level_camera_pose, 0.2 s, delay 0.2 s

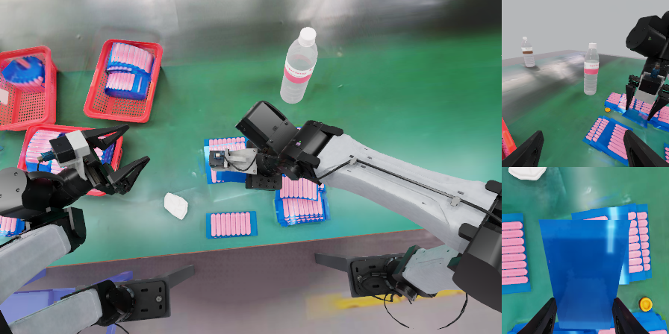R -1 622 156, -39 92 5, 2 -5 100, 54. L -228 519 181, 81 1 59, 59 -3 -81, 80. Camera 700, 0 97 26, 100 0 0
R500655289461592505502495600054 L443630295581501559559497419080

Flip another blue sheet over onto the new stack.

R499643290425566501498497600049 L457629293592500540540498408080
